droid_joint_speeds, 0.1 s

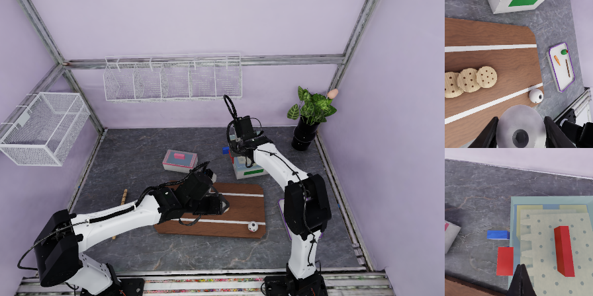R joints 22 109 91 -31 7 8, 488 -136 152, 64 13 -76, 18 -98 -1, 0. L joints -55 91 65 -22 5 -49, 234 -58 142, 31 -60 -74, -24 -80 55, 47. Camera -118 -63 881, 64 -1 -77, -2 -100 -1

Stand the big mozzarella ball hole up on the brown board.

[0.00, 0.01, 0.02, -0.01, 0.01, 0.02, 1.00, -0.35, 0.09, 0.02, 0.01, -0.55, 0.39, 0.96]
